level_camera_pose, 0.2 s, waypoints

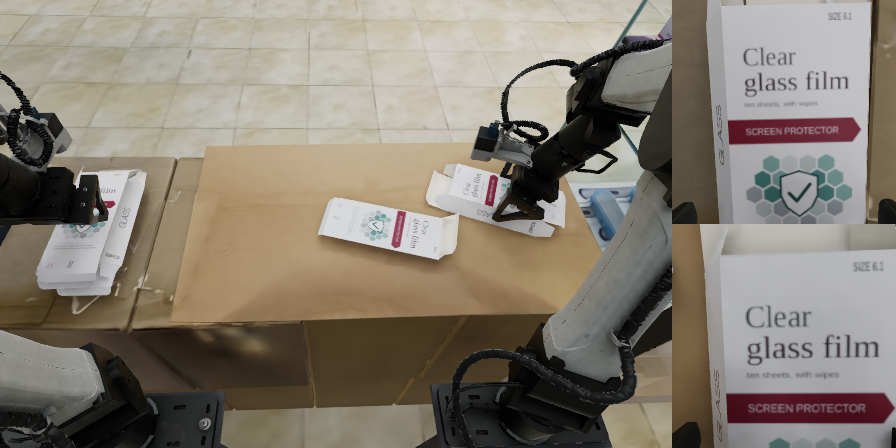R 298 522 434, -35 93 10, 36 3 93, 93. L -374 453 334, 0 94 33, 100 -1 4, 93. Camera 550, 1 82 58, 100 -2 0
R575630359465593510536503593093 L406613333500594533600499504093

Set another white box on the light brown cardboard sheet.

R576632359469595509535503594094 L406610334499594533600500503094
